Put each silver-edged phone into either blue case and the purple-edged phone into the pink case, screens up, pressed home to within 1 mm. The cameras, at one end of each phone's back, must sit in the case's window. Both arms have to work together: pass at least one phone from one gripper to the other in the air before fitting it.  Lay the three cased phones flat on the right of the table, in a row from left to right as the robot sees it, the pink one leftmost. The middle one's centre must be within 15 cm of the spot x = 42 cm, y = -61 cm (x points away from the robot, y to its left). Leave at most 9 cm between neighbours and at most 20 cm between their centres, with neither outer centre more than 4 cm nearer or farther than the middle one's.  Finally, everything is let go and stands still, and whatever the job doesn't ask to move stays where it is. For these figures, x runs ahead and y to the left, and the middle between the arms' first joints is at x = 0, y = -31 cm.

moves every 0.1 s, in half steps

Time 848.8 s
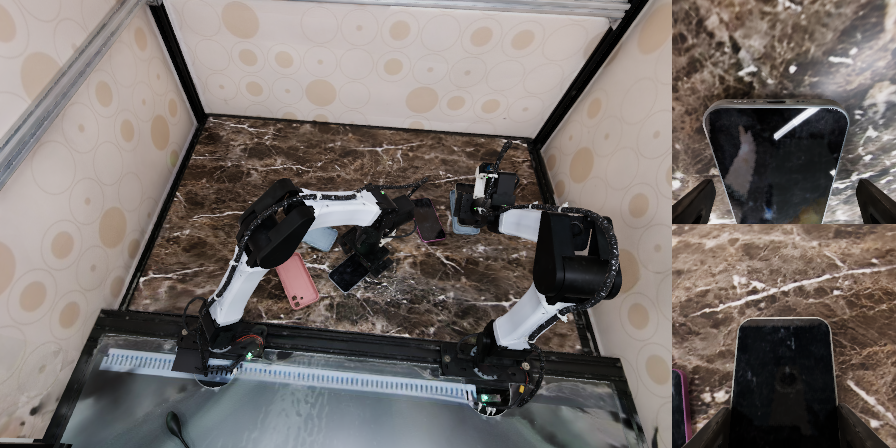C557 R597702396507572569599502488071 L518711352494600494568500427094

R494536503 L486510499
R494536503 L486510499
R494534501 L488508501
R494536497 L494504503
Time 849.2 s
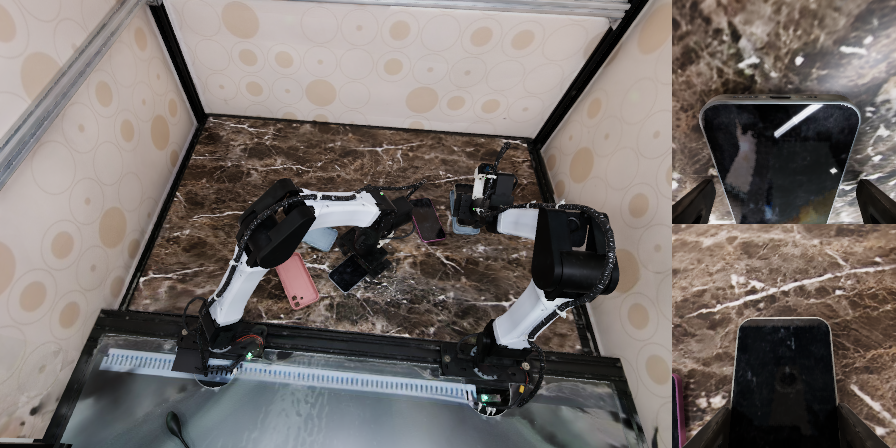C557 R597704397507571570599502488071 L517712352493600494568500427094

R493534495 L496502502
R495534492
R495532490496496500490
R493532491494496501490
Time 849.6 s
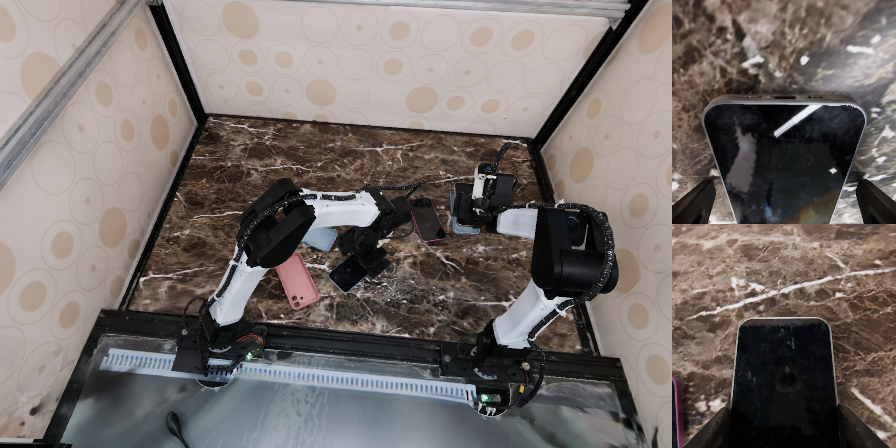C557 R597704398507571570599502488071 L517713352493600493568500427094

R493534491494496501490
R493534491494496499490
R495530490494496501490
R495518492
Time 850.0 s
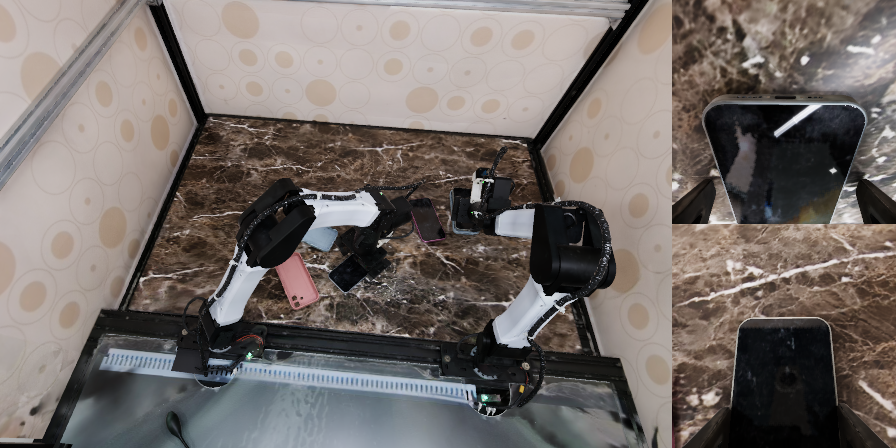C557 R596708396506573568599502489071 L517713352493600493568500427094

hold
R498496502
hold
hold
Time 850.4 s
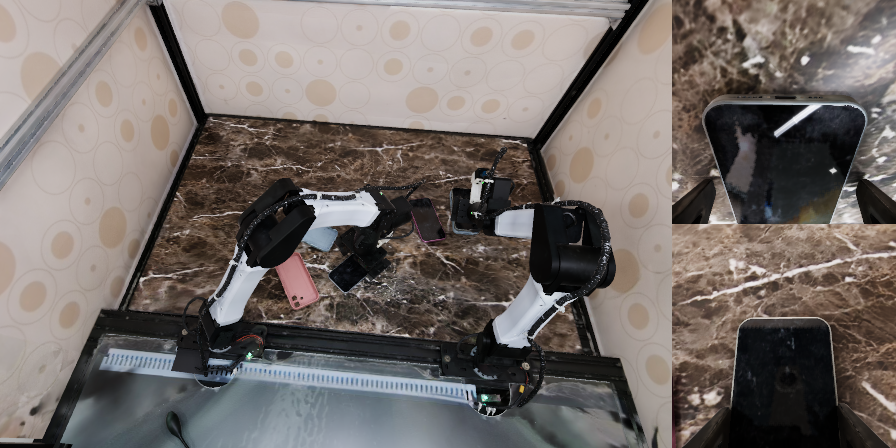C557 R596708397505573569599502490071 L517713352493600493568500427094

hold
hold
R500504498 L500498500498498500462
R500508498 L500498502498498498462
R500508498500500498514 L500498502498498500480
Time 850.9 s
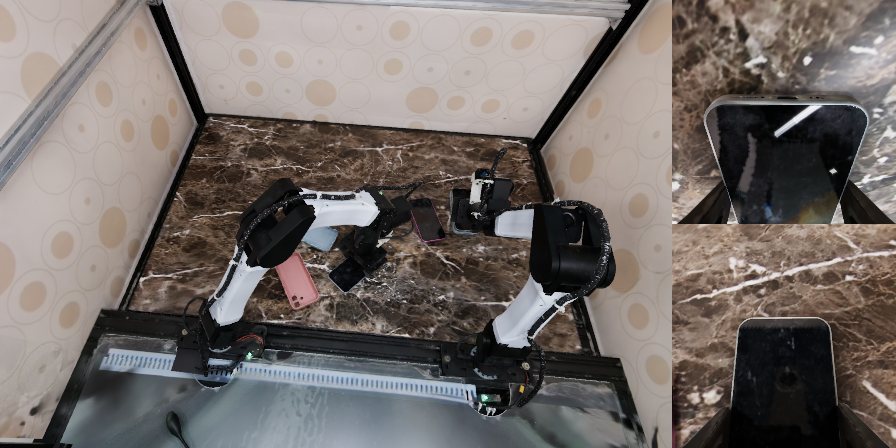C557 R596708396505573569599502490072 L516713352493600493569500427071

R500506500500500498512 L500498502500500500486
R500506500500500500509 L500498500500500500486
R501512494 L502498500500500500486
R501516490494500501500
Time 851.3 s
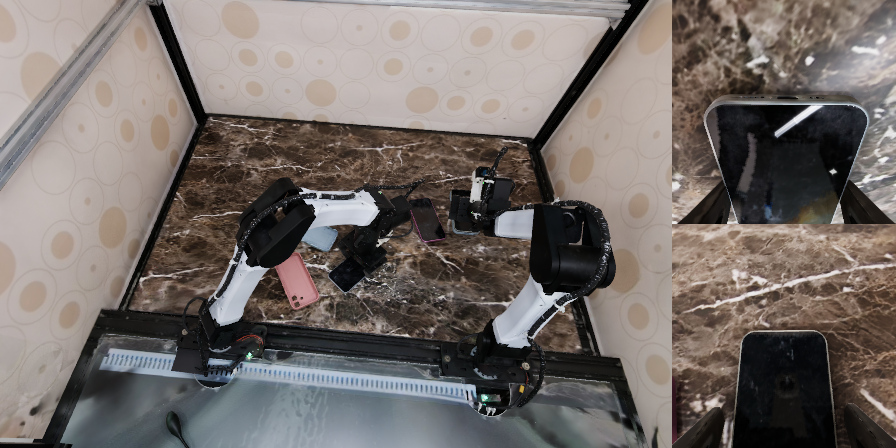C557 R596707398506570571600502490082 L516713352493600493569500427071

R501518488492500501500
R499504488492500501500 L500468500
R499490490492500501500 L502438500
R499488490492500501500 L502436502
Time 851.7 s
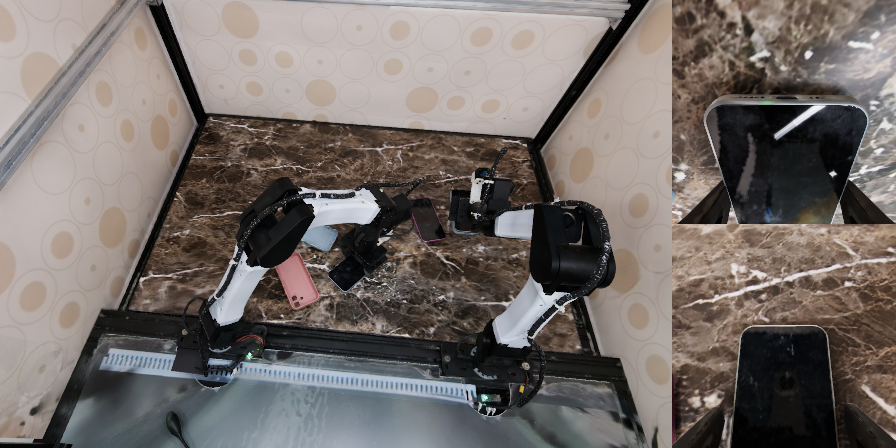C557 R596708397505572569600502490082 L517710352492599492569500427071

R501472492496500498500 L502418502
R500454496 L496406498
R500448500504500496500 L496414496
R502456504 L490430501502506496490
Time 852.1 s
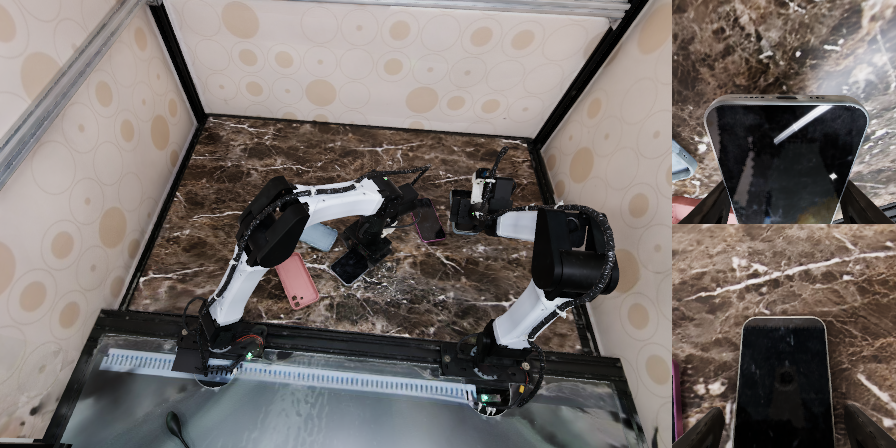C557 R596706395505573568600501491082 L518702353491599492569500427071

R505468506 L482450504502512496490
R503488506502502498466 L471458513502524496490
R503500506502502498466 L466458524503534494490
R503512508502502498482 L459462528503546492490
